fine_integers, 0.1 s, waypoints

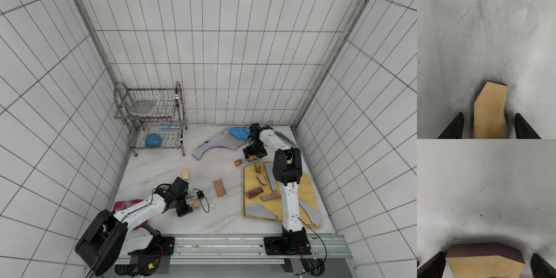R 462 -228 13, 0 0 -100, 19 -98 0, 84. L 169 143 14, 14 -39 -91, -94 -33 0, 56. Camera -115 49 892, 64 0 -77, 0 -100 0
46215,-22759,1316,31235,3015,-72,8371,16856,14303,1419,23279,-16506,5053,5575

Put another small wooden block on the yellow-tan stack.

46204,-22764,1240,31223,2979,43,4149,16687,14464,1233,23387,-16466,4866,1302
